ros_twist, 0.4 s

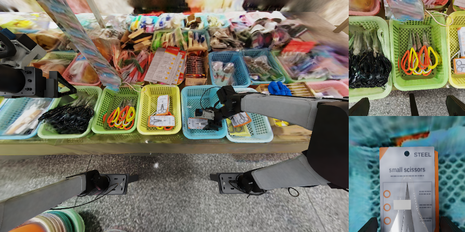R 288 -177 40, 3 45 -89, 100 -6 0, 73. L 277 353 328, 47 -2 -88, -2 -100 2, 92. Camera 54 -11 575, 46 0 -89, -1 -100 -1

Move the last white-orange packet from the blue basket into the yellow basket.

right_twist: {linear: {x: 0.000, y: 0.001, z: 0.000}, angular: {x: 0.02, y: -0.01, z: 0.00}}
right_gripper: {position: 0.052}
left_twist: {linear: {x: 0.000, y: 0.000, z: 0.000}, angular: {x: 0.00, y: 0.00, z: 0.00}}
left_gripper: {position: 0.092}
